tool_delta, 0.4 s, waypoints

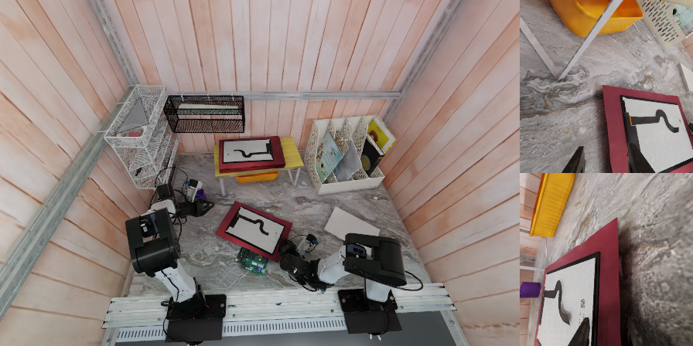R 117 873 330, -27 46 85, 56 79 -24, 30. L -201 799 463, 72 51 48, 70 -57 -44, 34. Camera 896, 1 78 63, 100 -2 0

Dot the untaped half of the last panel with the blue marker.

R500503500499500499499 L531436430525512526501
